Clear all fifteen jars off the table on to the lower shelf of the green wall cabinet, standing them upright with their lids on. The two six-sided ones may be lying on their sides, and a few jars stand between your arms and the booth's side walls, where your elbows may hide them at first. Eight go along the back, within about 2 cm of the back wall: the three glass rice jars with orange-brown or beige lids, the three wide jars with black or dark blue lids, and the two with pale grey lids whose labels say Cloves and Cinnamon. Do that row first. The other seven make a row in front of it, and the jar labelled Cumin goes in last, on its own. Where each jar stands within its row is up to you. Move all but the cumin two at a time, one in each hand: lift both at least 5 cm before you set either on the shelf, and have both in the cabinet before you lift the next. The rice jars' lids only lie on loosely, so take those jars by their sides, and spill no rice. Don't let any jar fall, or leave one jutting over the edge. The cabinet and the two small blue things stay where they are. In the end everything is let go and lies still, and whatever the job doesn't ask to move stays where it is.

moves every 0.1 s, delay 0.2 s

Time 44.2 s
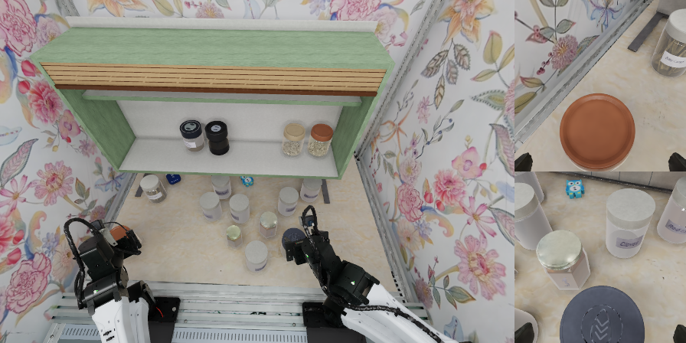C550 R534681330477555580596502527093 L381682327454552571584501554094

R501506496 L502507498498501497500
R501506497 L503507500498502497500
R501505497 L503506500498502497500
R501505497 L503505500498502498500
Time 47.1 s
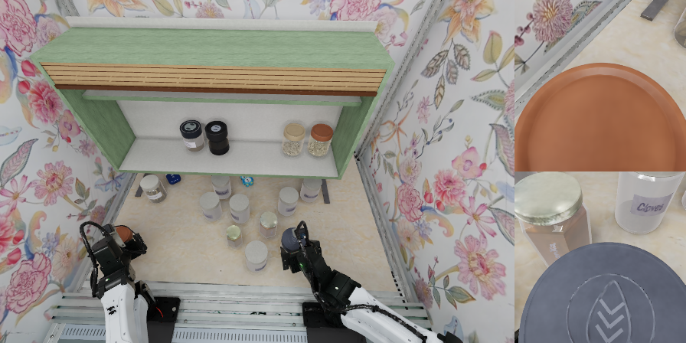C550 R533704331474555579595500531094 L377704332456558568584500555094

R500504509500501501500 L494497510504501503500
R499505509 L495499509503501502500
R499502507 L495496508504501502500
R499500505 L496492507504501503500
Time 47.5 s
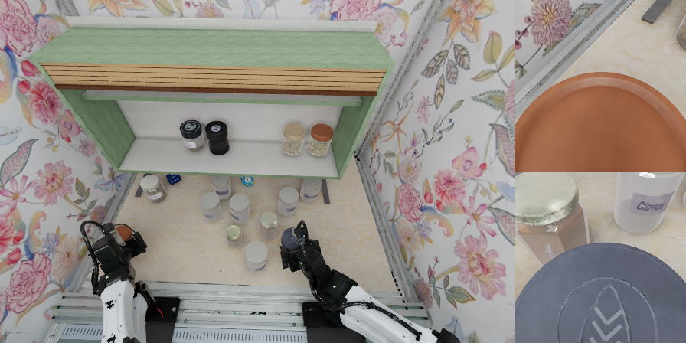C550 R533705333475555579595500531094 L376705334455558568584500555094

R499497504 L497491506504501503500
R501498504 L498492505504501502500
R501499503 L498493504503501502500
R502500502 L498494504503501502500
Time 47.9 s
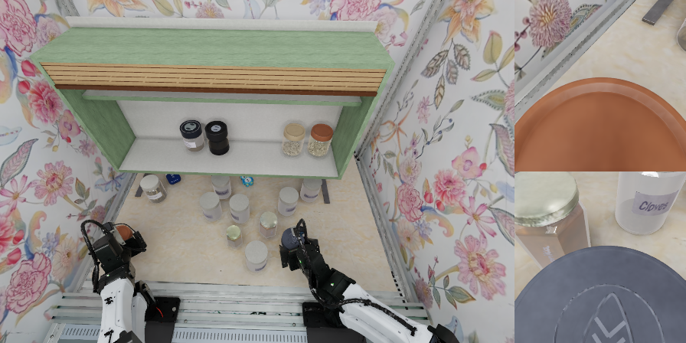C550 R532706334474555579595501531094 L375705335455557569584500555094

R501500501 L499495503
L499497502
hold
hold
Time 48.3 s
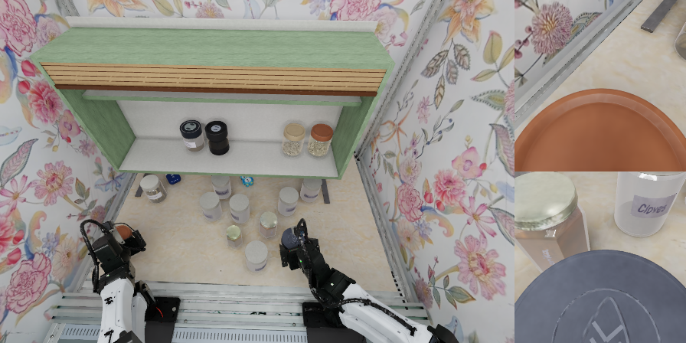C550 R532705334474554580595501531094 L375704336454555570584500555094

hold
hold
R501499501500501499460 L500500499499500500460
R501499501500501499460 L500500499499500500460
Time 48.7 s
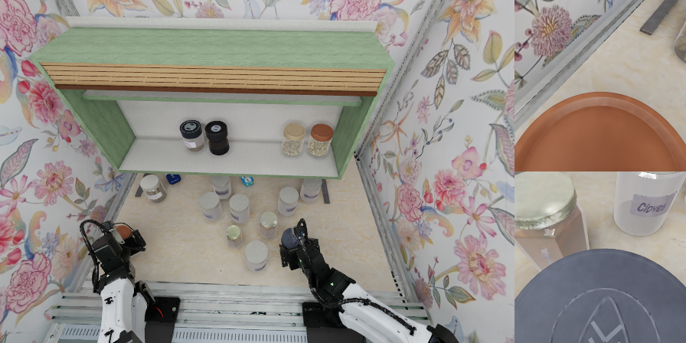C550 R532706334474555580595501531094 L375703336454554571584500554094

R501499501500501499460 L500500499499500500460
R501499500500501499460 L500500499499500500460
R501499500500501499460 L500500499499500500460
R501493501 L500492500
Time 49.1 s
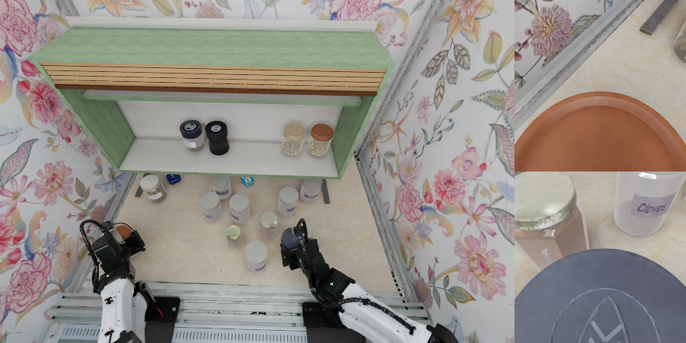C550 R532706334474555580595501530087 L375703336454554571584500554086

R503486501 L500484500
R503472506500503499490 L500470508499501500490
R501459511501503500490 L499455517501502501490
R501447520502505502490 L498445528504504502490
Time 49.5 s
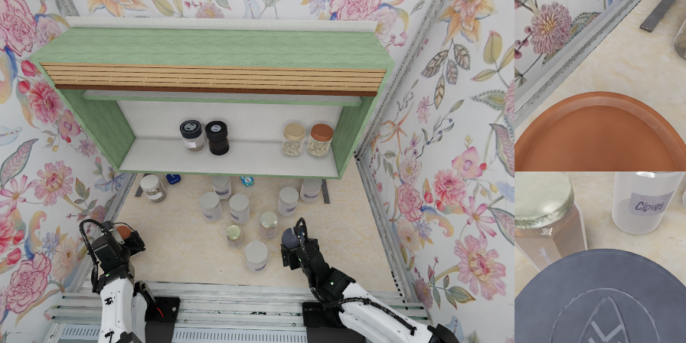C550 R533705334476557579595499530087 L375703336455557569584500554086

R503442526503506502490 L498439535507504504490
R502445528502506502490 L498441537508504504490
R500448528502505502490 L498445536507503503490
R495453526502503502490 L497447536507502503490
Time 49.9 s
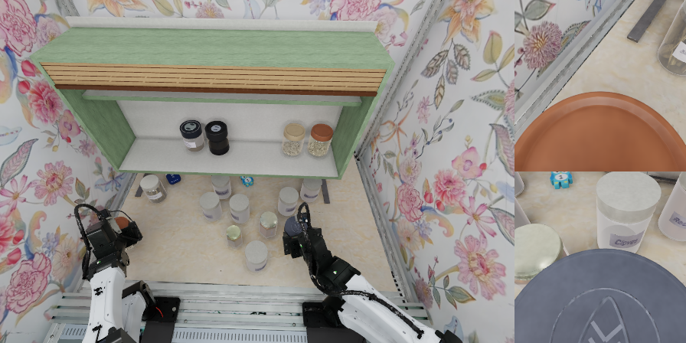C550 R535691340482556581597499522087 L376693341460561569587501550086

R493457525502502502490 L497445536509502503490
R490461525502501502490 L498444537509502503490
R488461525503501503490 L498445537509501503490
R486460526504500503490 L499445538509501503490
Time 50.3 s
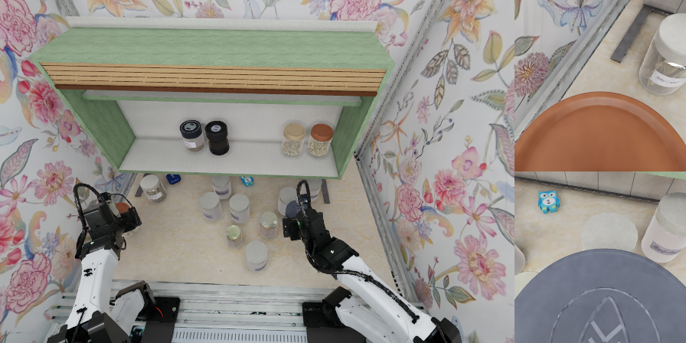C550 R535681348488558581599498516087 L377685349464562570589501545086

R485460527504500503490 L499446537509501503490
R486460528504501503490 L499446536509501502490
R486460529504501503490 L500446536509501502490
R486461528504501503490 L501446537509501502490
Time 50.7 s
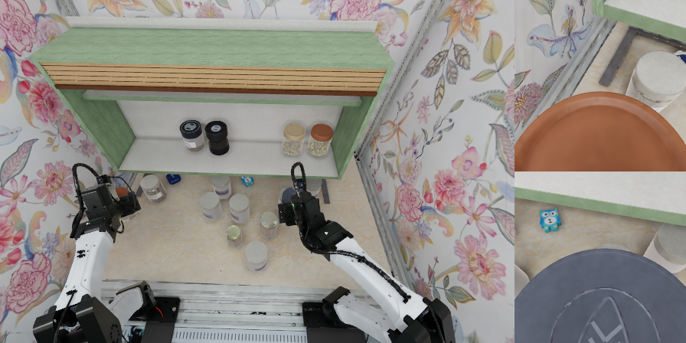C550 R531671357490558581599497514087 L377674360467561572591502541086

R487462528504502503490 L501447537509501502490
R486463529504502503490 L501448538509501502490
R487464530504502503490 L501449538509501502490
R492471521504502503490 L501458528509500502490
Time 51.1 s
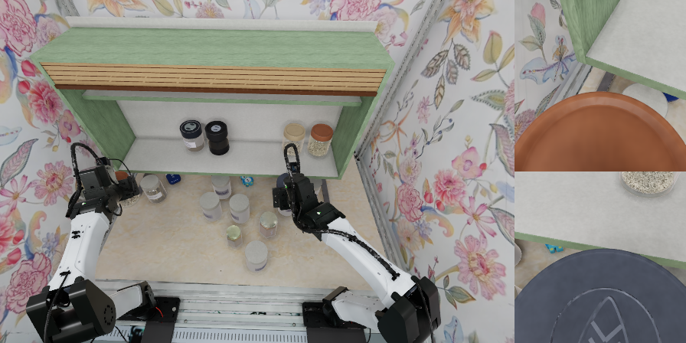C550 R526663367490558581599498513087 L378664371469560573593502538086

R498479511503502503490 L501467518508499501490
R501485503503502502490 L500475508508498501490
R502487502503501502490 L500477507508498501490
R501485503504501503490 L500476509508498501490
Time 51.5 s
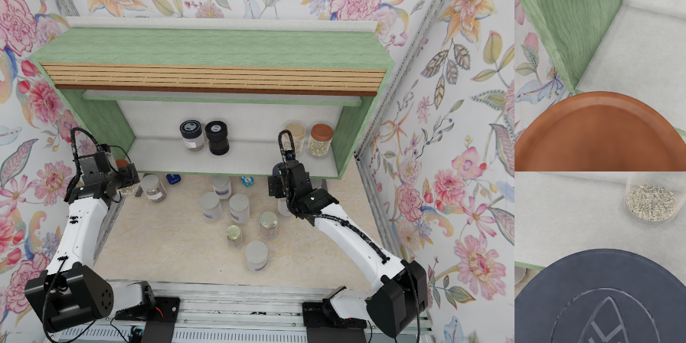C550 R524658373491558581599497513087 L379658377470560574593502536086

R500484503504501504490 L500475509509498502490
R499485503504501503490 L499476509508499502490
R499487502504501503490 L499482507507499501490
R500492501503500502490 L498487505505499501490
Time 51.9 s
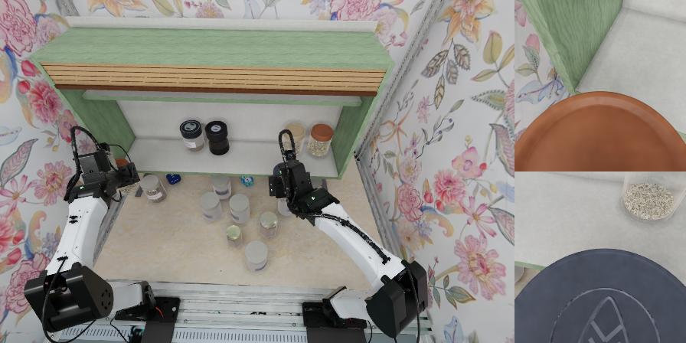C550 R524657373492558581599497512087 L379656378470559575593501537086

R500495500 L499492503504500501490
R499495500 L500495502
R499496500 L500497501
R500496500
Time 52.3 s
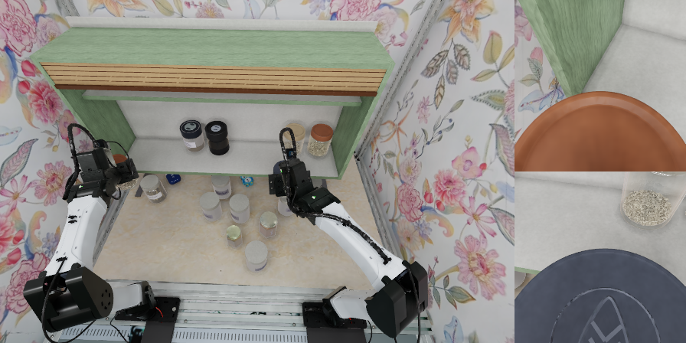C550 R524656373491556582599498512087 L379653379469555577593500538086

R500498500
hold
R500503500
R500504500
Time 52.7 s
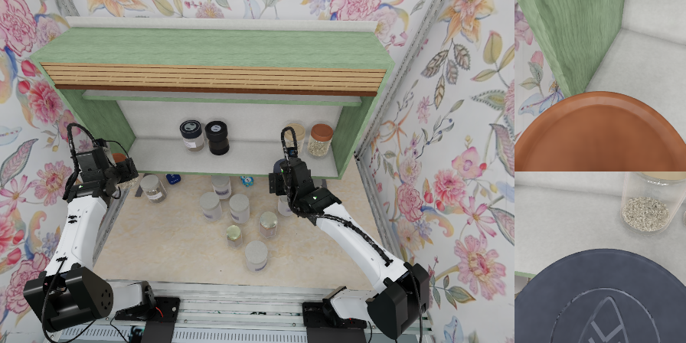C550 R524654373491554583599499511087 L378652379468554578593500538086

R500504499
R500504499
R496498509499501499490 L501495509
R492493519499502499490 L502489519500502500490
R488491531499503499490 L502487530
R486492538499504499490 L503492537499503500490
R488497539498504499490 L504503538496503499490
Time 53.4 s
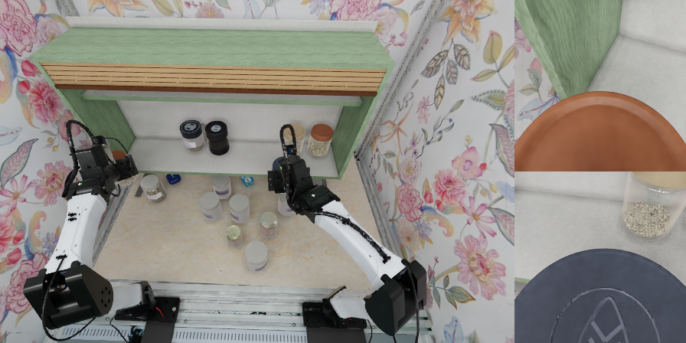C550 R522652376491554584599500511087 L379649382469552579593499537086

R489501538497505499490 L503508538496502499490
R490502538497504499490 L503508538496502499490
R489503537497504498490 L503507537496502499490
R489504537497504498490 L502505538497501500490
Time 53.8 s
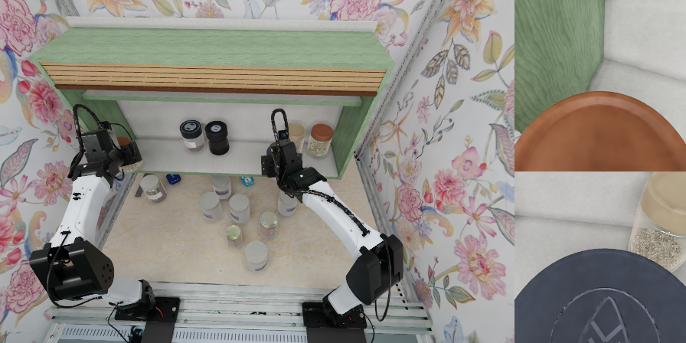C550 R518650388492553584600500509087 L380647394472552581594499533086

R489505537497504498490 L502505538497501500490
R490506537497504498490 L502508537496501500490
R491507537497504498490 L500510537496500499490
R492509537497504498490 L497514534496497499490
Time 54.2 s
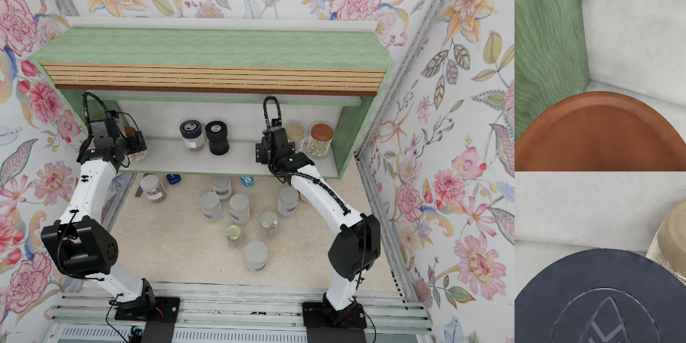C550 R513649402495553585600501506087 L381645408475551582595499530086

R493512533496504498490 L495518530495496499490
R496513524496504498490 L496519522495495499490
R499517518496504498490 L496520517495494499490
R501519515496504497490 L497519514495494499490
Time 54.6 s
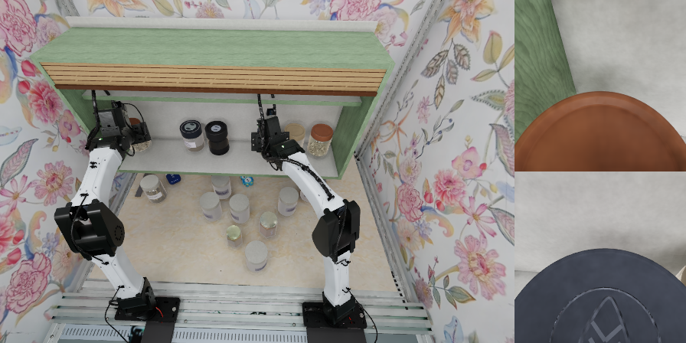C550 R510648415497552586600501503087 L381646420474550582595499530086

R501518515496504498490 L497518513496494499490
R501518514496504498490 L497518512496494499490
R502517511496504498490 L497518509496494499490
R502517507497503498490 L497518507496495499490
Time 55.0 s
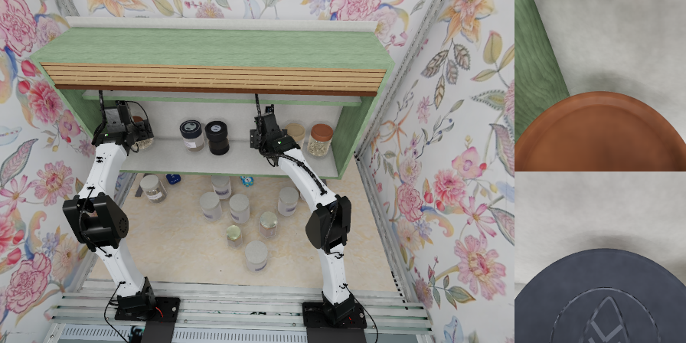C550 R510651420499552585600501501087 L380648425472551581594500533086

R502517506497503498490 L497518505496496499490
R502518506497503498490 L498518504496496499490
R502521507497503498490 L498518505497496499490
R501520507497503498490 L498517505497496499490
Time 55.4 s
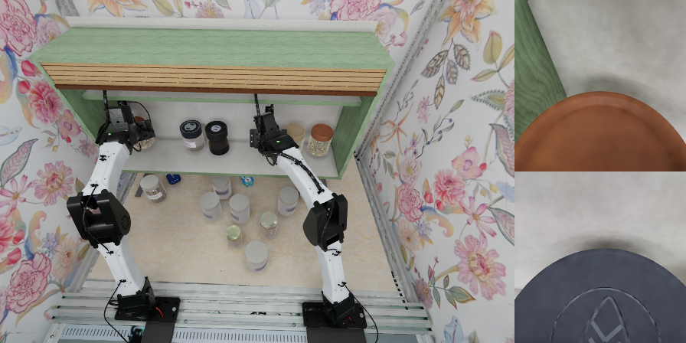C550 R510652422500553585600501499087 L380650427470552580594500535086

R501517506497502498490 L499514504497497499490
R501514505498502499490 L499512504498497499490
R500511504 L499510503498497500490
R500510504 L499510503498498500490
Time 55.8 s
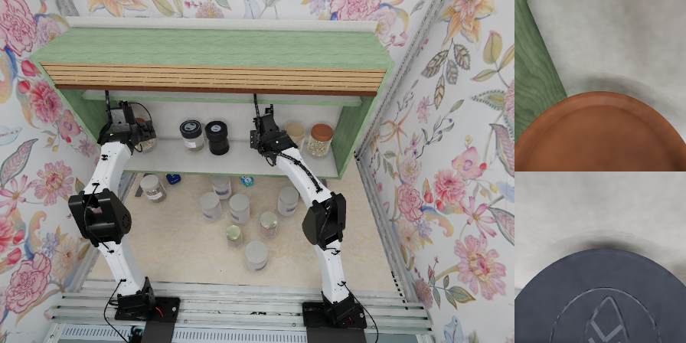C550 R510655422501554584600500499087 L380652427469553579593500536086

R500511504 L499510503498498500490
R500509503 L499509503
R500506502 L499506502
R500503501
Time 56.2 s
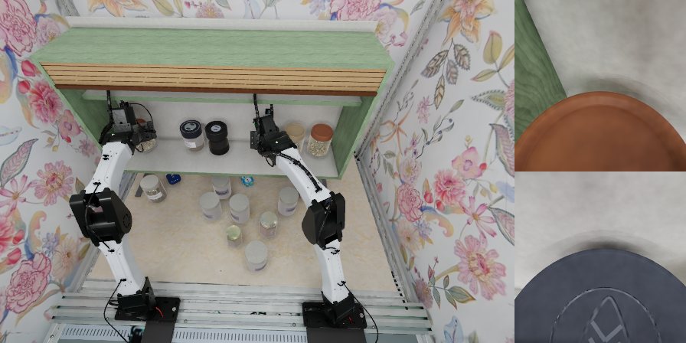C550 R510656423502555584600500498087 L380654428469554578593500537086

R500503500
R500503500 L500502499
R500503499
R500503499
